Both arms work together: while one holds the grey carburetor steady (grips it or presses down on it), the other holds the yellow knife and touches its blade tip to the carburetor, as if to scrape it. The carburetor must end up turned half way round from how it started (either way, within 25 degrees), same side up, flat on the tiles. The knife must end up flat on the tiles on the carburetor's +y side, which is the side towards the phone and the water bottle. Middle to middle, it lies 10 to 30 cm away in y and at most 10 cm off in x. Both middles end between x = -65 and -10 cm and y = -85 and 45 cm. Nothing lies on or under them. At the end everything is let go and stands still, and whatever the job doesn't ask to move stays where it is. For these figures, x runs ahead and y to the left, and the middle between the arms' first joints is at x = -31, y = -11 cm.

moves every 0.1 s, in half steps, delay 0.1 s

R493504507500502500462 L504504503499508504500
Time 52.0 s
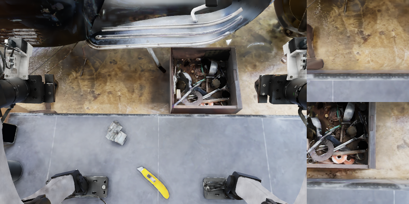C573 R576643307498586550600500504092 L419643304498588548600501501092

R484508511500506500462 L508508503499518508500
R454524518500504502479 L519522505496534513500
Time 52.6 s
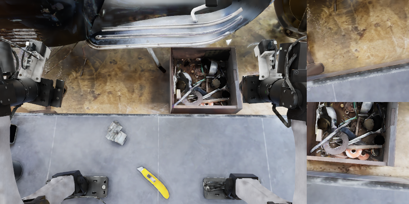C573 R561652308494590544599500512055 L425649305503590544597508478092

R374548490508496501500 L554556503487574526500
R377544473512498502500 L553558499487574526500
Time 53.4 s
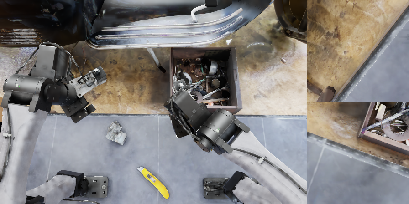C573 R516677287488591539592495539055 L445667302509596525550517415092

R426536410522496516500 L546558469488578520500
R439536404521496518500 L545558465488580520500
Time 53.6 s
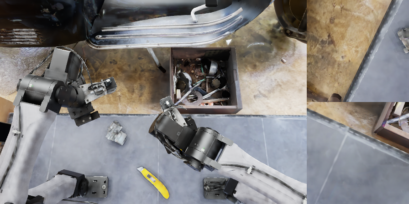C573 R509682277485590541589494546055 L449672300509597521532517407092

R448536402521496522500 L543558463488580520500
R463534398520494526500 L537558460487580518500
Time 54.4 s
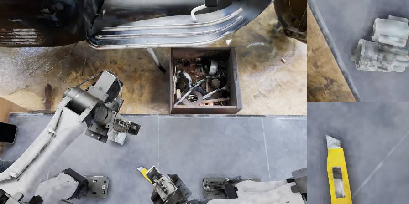C573 R504700239463582543572496569055 L462687288504600507463508408092

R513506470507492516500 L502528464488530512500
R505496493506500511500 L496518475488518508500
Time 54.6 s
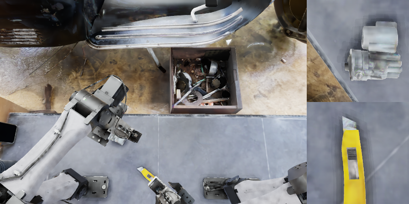C573 R506702234459581542568497573055 L463689286503600505453506412092

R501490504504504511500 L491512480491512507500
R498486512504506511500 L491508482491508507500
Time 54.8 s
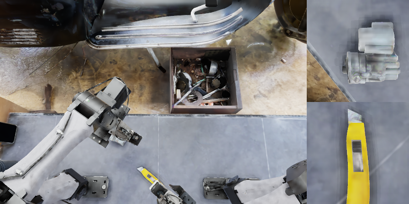C573 R506703233457580542567497574055 L463690285502600504450505413092

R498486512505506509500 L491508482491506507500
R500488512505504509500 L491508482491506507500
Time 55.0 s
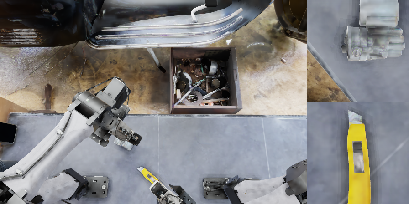C573 R506703233457580542567498574055 L463690285502600504450505414092

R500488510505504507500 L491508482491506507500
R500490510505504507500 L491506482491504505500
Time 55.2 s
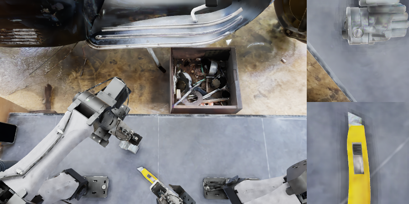C573 R506702233456579542568499573055 L463690285502600504449504414092

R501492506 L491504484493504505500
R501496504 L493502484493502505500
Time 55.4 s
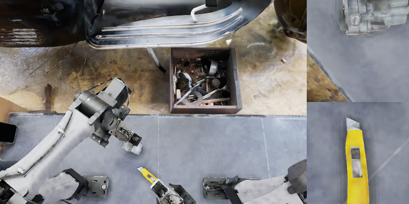C573 R506701234455578544569499572055 L463691285501600503448503415092

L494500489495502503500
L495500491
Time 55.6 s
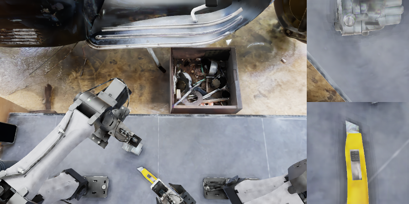C573 R506701234454577544569500572055 L463691284500600501447501415092

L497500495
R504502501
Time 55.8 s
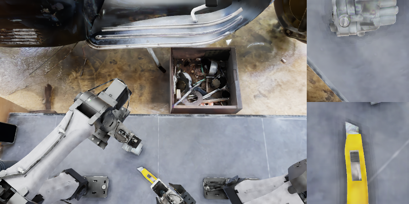C573 R506701234454577544569500572055 L462691283500600500447500415092

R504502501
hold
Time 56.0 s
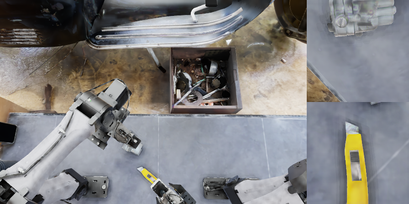C573 R506701234454577544569500572055 L462691283499600500447500415092

hold
R485508495497496504500 L516508503505494497500
R467514490494492509500 L532518503507488493500
R454532498494490509500 L558538494510488492500
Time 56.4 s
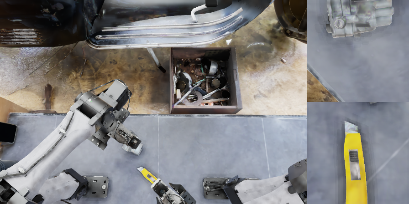C573 R506702234453577544569500573055 L463693281499600499446499416092

R443546502494490509500 L581552490512486488500
R450560510495492505500 L585562488510490488500
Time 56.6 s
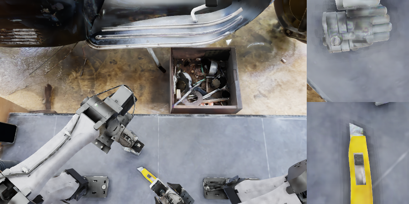C573 R504704235452576544568502573055 L466695279499600500446499416092

R458566509496492501500 L581568492510492488500
R467558504496492501500 L558570506510492490500
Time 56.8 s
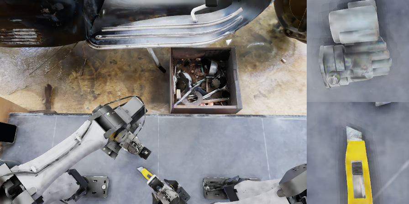C573 R502709237452576544569501573055 L471701276499600500445500417092

R473552501496494501500 L542570513510494490500
R480542497496494499500 L527566519508492489500
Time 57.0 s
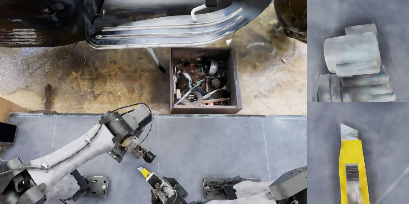C573 R501714239453576545569500573055 L474707274499600500444499417092

R485538495496496497500 L521562518508492491500
R489530496496496497500 L516544513505494495500
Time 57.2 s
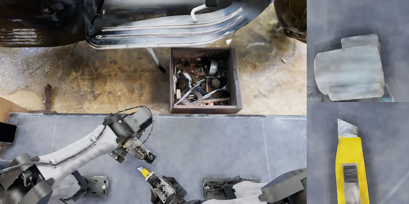C573 R501717239453576545569499573055 L473714274498600499444498417092

R494526497497496495500 L512530510503494496500
R496520497497496495500 L514514513503494494500
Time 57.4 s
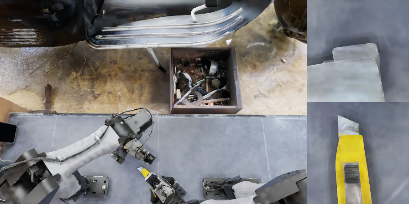C573 R501719239453576545569499572055 L473716273497600499445498417092

R495516495497494495500 L514508511505494495500
R495514495497494495500 L514504513505494495500
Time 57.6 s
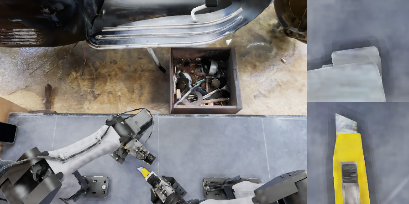C573 R501719239453576545569499572055 L473717273497600499445498417092

R495514495497496495500 L514504511505494495500
R495512495495496495500 L512504510505494495500
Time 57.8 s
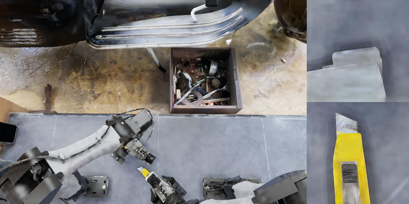C573 R501719239453576545569499573055 L473717273497600499444498417092

R495512495495496495500 L512504510503494494500
R495510495496496497500 L510502510503494496500
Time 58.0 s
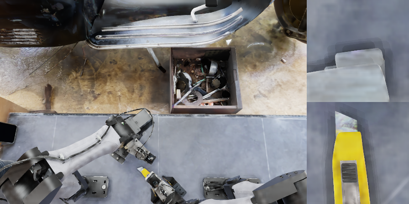C573 R501719239454577545569499573055 L474717274498600500445499416092

R497508495 L509502508
R501508496 L505500505
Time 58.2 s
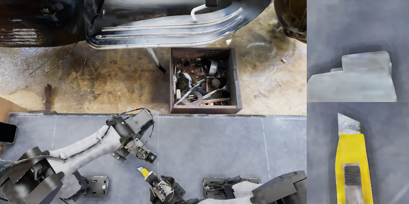C573 R500720239453577544568500573055 L474717274499600500446499416092

R503508496499498496500 L505498505
R504508499499498494500 L504496503
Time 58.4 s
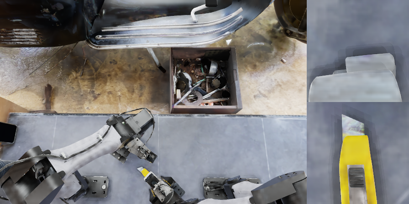C573 R499720239452576544568501573055 L474718275499600500447500415092

R506508499499498494500 L502496502
R506508499499498494500 L502496502
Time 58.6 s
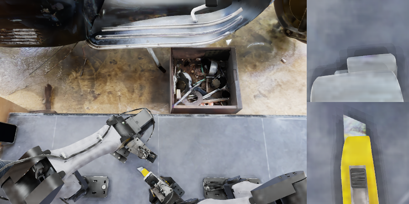C573 R499720239452576543568501574055 L474718275499600500447500415092

R508508499499498494500 L502498502
R508508499499498494500 L502498502
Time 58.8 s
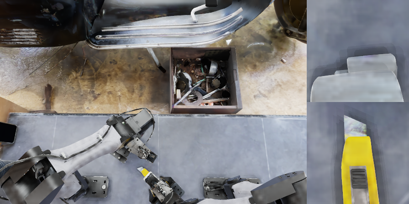C573 R499720239452576543568501574055 L475718275499600500447500415092

R508506499499500494500 L502496500
R508506501 L504498501
R506506499 L504498501
R506506499 L502498502
R506506499 L502496502
R506504499
R506504499
R506506499
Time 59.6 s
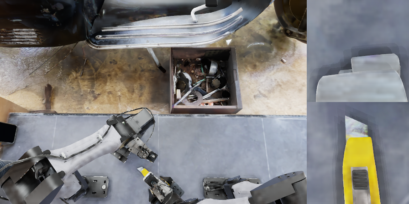C573 R499720239452576543568501574055 L475717275500600501447500415092

R506506499
R508504499
R508506501501500496460 L498500498500500500460
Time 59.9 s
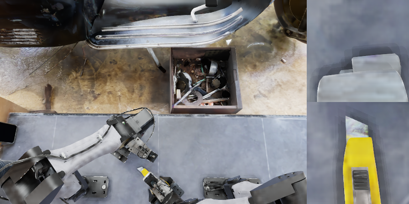C573 R499720239452576543568501574055 L475717275500600501447500415092

R508506499501500496460 L498500498500500500460
R510506502501500496465 L498500498500500500460
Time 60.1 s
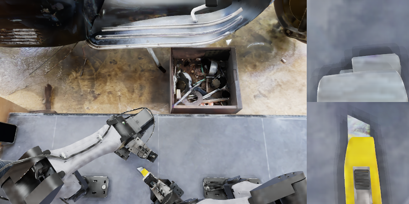C573 R498720238452577542567502574032 L475717275500600501447501415070

R511506504501500494473 L498500498500500500460
R511506504501500494473 L498500498500500500460
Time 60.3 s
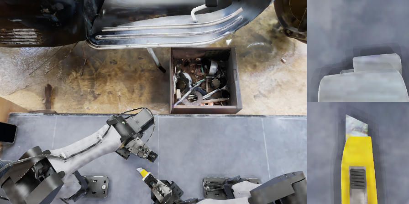C573 R498720238452577542567502574028 L475717275500600501447501415066

R512506502501500494473 L498500498500500500460
R511506504
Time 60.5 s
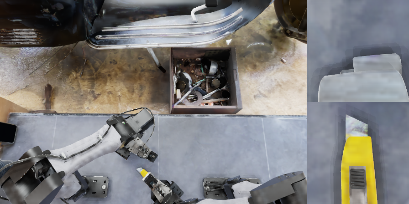C573 R498720238452577542567502574028 L475717275500600501447501415066

R511506504
R511506504
R511504504
R511504504
R511504504
R511504504
R511504504
R510504504
R511504504
R510504504
R510504504
R510504504
R513494506503500494490 L498490498500494500490
R517484507503500492490 L496482497498488500490
R515456509503498492490 L496464497498466500490
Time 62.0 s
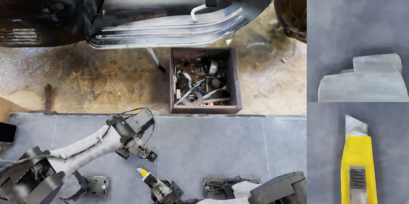C573 R499720238453578542567500574028 L474717275499600501448500415066

R507428507503496496490 L500450500500446500490
R487410506501494506490 L503452505502406498490
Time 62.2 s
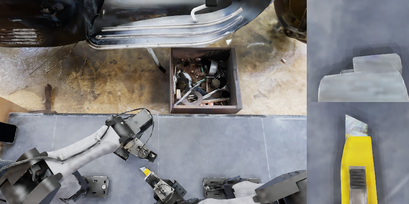C573 R503719239458580543566495575028 L473716274498600500453499412066

R457396501499492520490 L506460511505374497490
R438408497497486528490 L504474513505354497490
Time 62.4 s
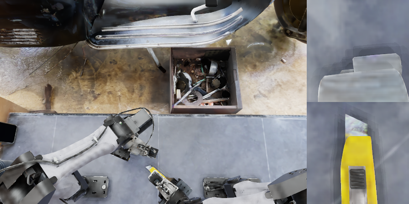C573 R507715241463583542564490576028 L473713273498600500480499402066

R429422498497482530490 L502482513503346496490
R429436500498480532490 L502486514505344497490
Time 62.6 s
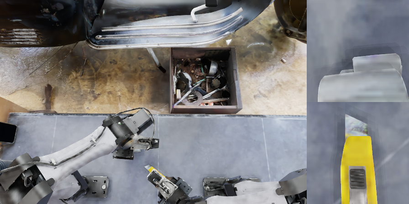C573 R507713242463584540562490578028 L472712273497600499514500401066

R425438501498480534490 L500488514505344495490
R425438501498482536490 L498492514505344497490
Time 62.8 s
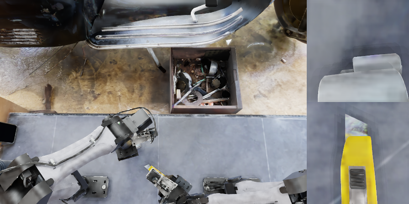C573 R507713242463585539559489580028 L472712273497600499540501409066

R424440503497482538490 L494496511505344497490
R422440505497482542490 L492500509503344496490
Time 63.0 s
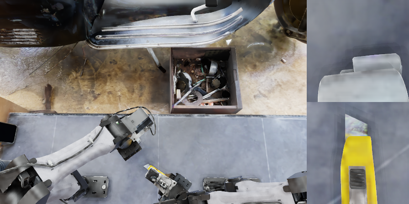C573 R506712244464586536555489583028 L471712274498600500576502435066

R420440504499484542490 L490500508503344496490
R416438506498482544490 L494498511505344497490
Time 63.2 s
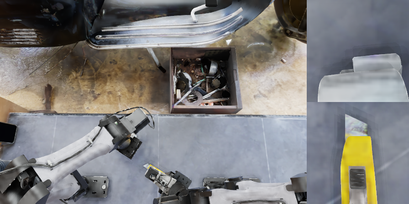C573 R507713245463587533552489585028 L469712273497600499594503466066

R414434505498482544490 L496498513505344497490
R411432509500482549490 L498500514505344495490
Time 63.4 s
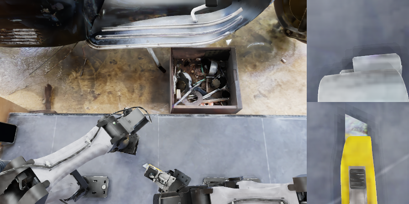C573 R506713245462587531549490587028 L469713273497600499600503502066

R407428510501484551490 L498502514505346495490
R402434517503486553490 L501506516507356493490
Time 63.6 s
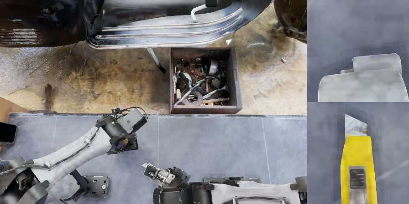C573 R505713246461588529546492588028 L467713272496600498596504528066

R396438527503490555490 L507512519507368493490
R396450537505494554490 L509520520507398493490
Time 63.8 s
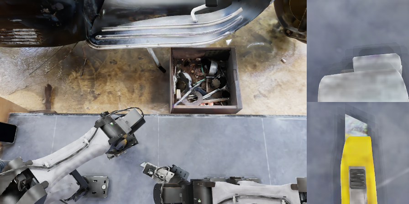C573 R504714248458587526544494590028 L466714272496600498577504564066

R399462543508496550490 L509524520507424493490
R403470542508498546490 L509522518505454495490
